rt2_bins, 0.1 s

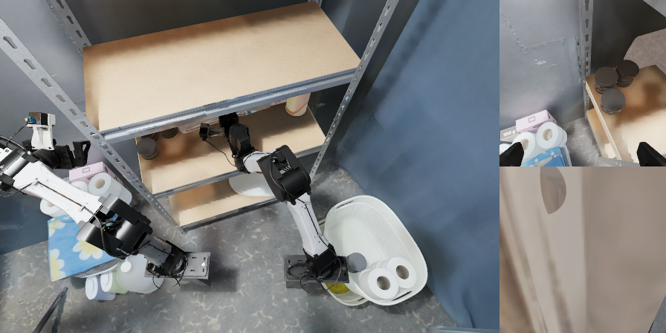R 541 106 765, 93 37 6, -6 -1 100, 32. L 275 508 917, 83 2 -55, 0 -100 -3, 95. Camera -123 -11 1549, 47 1 -88, 3 -100 0

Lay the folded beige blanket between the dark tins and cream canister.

0 120 125 123 127 132 128 255 128 128 128 128 128 128 0
